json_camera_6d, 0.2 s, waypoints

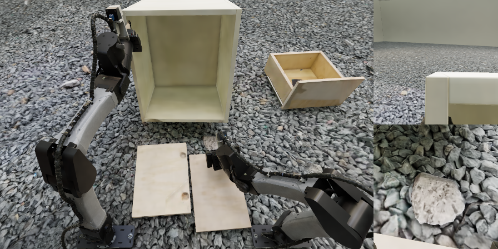R 131 109 848, -19 -31 93, 97 -21 13, 93. L -197 -327 669, -1 -92 40, 100 -2 -2, 13. Camera 828, -2 -57 -82
{"right": {"position": [0.131, 0.109, 0.848], "rotation": [-0.156, -0.927, -0.342, 0.968, -0.212, 0.132], "gripper": 0.093}, "left": {"position": [-0.197, -0.327, 0.669], "rotation": [-0.030, -0.401, -0.915, 1.000, -0.022, -0.023], "gripper": 0.013}}

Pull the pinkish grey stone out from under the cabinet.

{"right": {"position": [0.131, 0.108, 0.848], "rotation": [-0.156, -0.927, -0.342, 0.969, -0.211, 0.131], "gripper": 0.093}, "left": {"position": [-0.196, -0.336, 0.676], "rotation": [-0.026, -0.431, -0.902, 1.000, -0.005, -0.026], "gripper": 0.000}}
